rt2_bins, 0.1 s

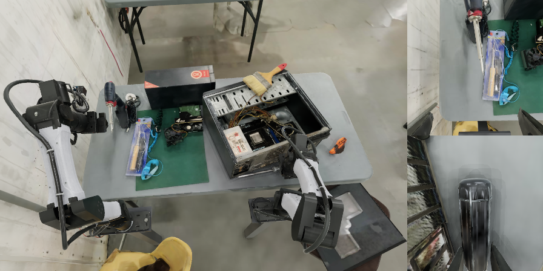R 172 -365 26, 26 -11 -96, -96 -11 -25, 26. L 268 355 307, 46 -1 -89, -1 -100 0, 92. Camera -187 -2 979, 50 -3 -87, -7 -100 -1

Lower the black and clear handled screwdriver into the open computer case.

0 127 128 135 128 129 128 255 128 128 128 128 128 128 0
